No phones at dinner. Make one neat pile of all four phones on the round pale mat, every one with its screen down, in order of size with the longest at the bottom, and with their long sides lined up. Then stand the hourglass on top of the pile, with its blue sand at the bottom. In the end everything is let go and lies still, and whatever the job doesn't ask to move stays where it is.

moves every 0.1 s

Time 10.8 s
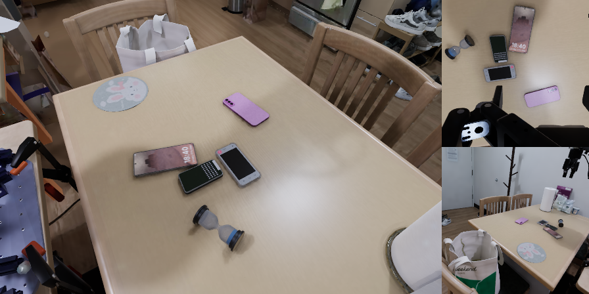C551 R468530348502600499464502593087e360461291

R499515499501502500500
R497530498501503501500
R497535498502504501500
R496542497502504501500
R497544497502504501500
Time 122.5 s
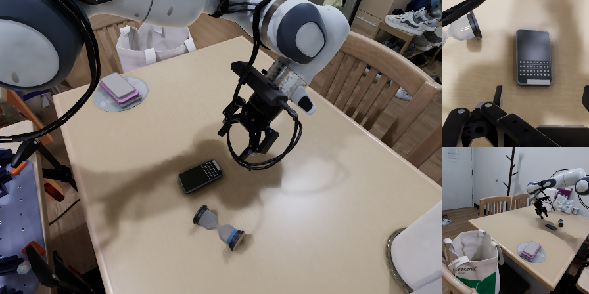C551 R504621340439570463449501586087e443535324

R493509497
R487518493502502500500
R485515493
R481512491
R480508493
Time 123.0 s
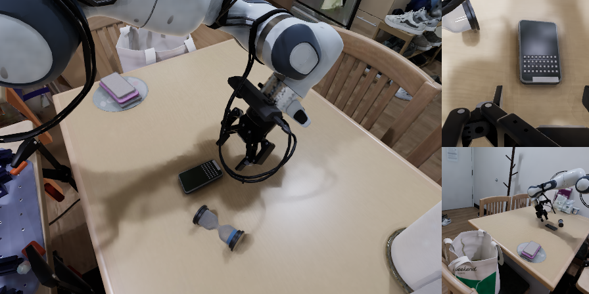C551 R503628338439571464450501587087e443532323

R482503495
R482502496
R483501496
R485500497
R486499497
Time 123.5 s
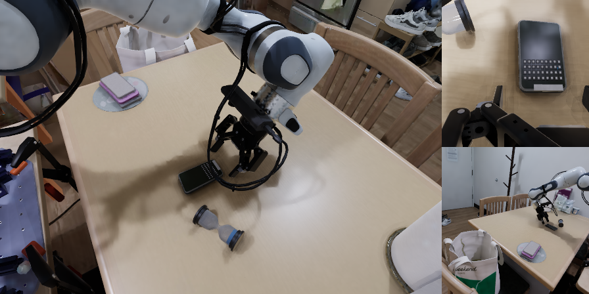C551 R499632336439571464450501587087e443528323

R488499497
R488499497
R489500497
R488500497
R489500498
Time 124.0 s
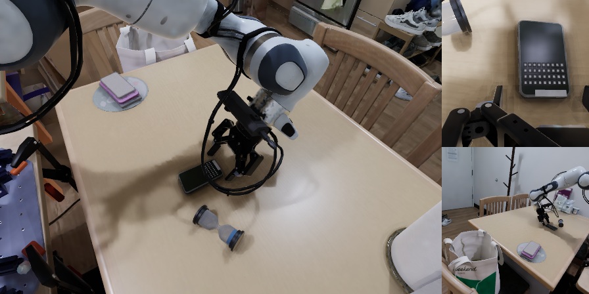C551 R497635335439571464450501587087e442526322

R491497498
R492495499
R494493500
R494493500
R495493500
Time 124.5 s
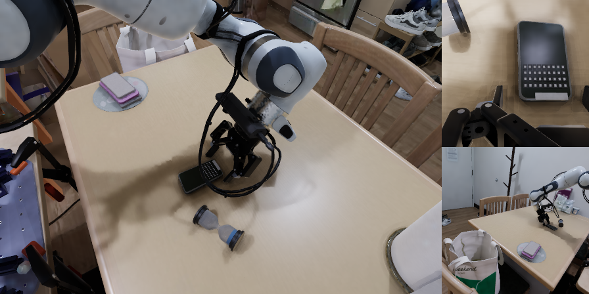C551 R496635335439570464450500587087e442525322

R495494500
R495494500
R496496500
R498498500
hold
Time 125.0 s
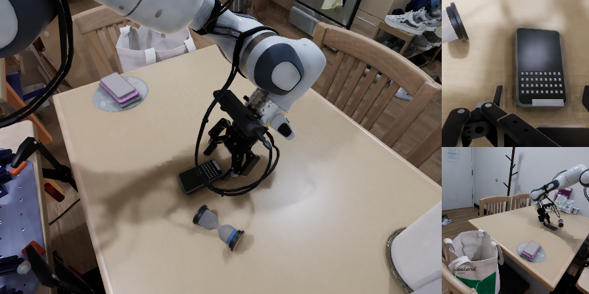C551 R494634334438571465451500587087e442522322

hold
hold
hold
hold
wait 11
R501501501500500500460
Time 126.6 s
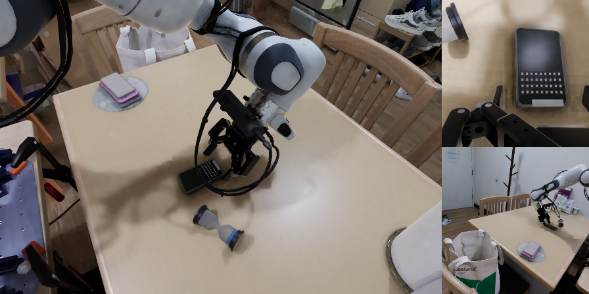C551 R494634334439571465451500587085e442522322

R500501500500500501460
R500501500500500501460
R499500500500500501460
R499499500499500501460
R499498500499500501460
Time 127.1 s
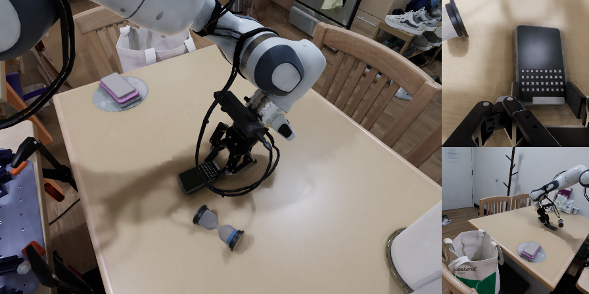C551 R495634335439571465451500587055e442523322

R499498500500500501460
R499498500500500501460
R499498500
R499498500
R499498500
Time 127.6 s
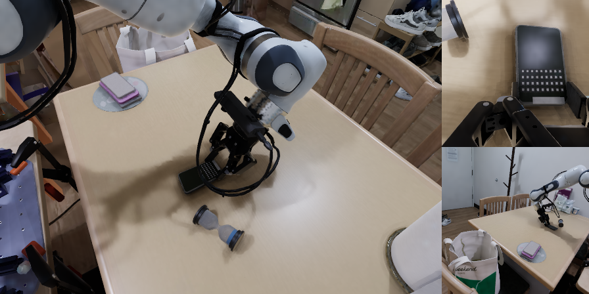C551 R495634335438570465451500587055e442524322

hold
R499487501503496496490
R500475501505492491490
R498470503509487486490
R492465502510483484490
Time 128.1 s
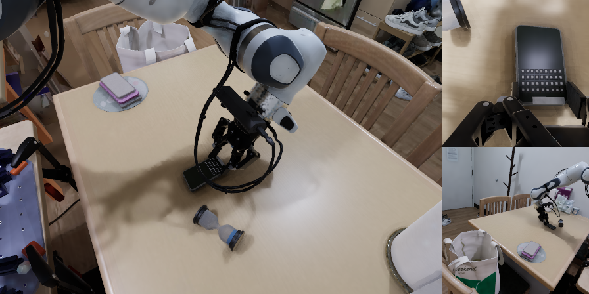C551 R498631337446577467446499584055e440516321

R484464503511481483490
R478466503512480483490
R473470504513479483490
R471473505514479483490
R469475507515479484490
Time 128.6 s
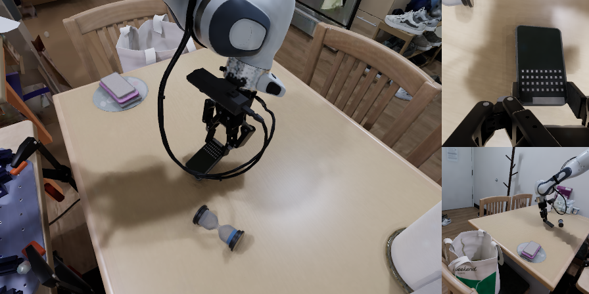C551 R497623343467590472432498573055e429495319

R469476509515479484490
R469476511516479485490
R469477513517479485490
R469477515518480486490
R468477517518480487490
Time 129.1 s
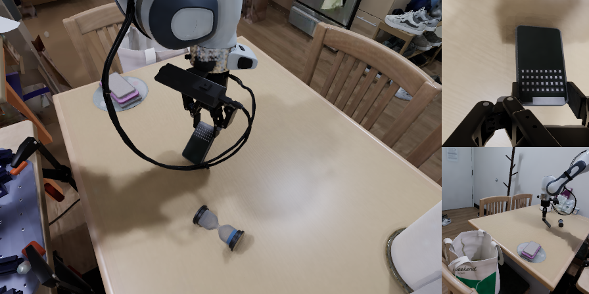C551 R490617354491599489416498553055e416479313

R468478520519481488490
R468478521519481489490
R468479522520481489490
R470480522520481489490
R471482521520481490490
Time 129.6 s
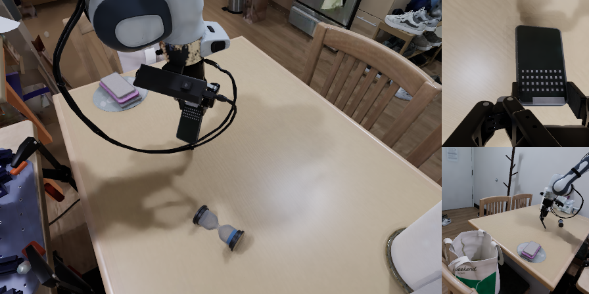C551 R482612368500599516406495534055e408473309

R472483520519481490490
R474484519518482490490
R476486518518482490490
R478488517518482491490
R479490515517483491490
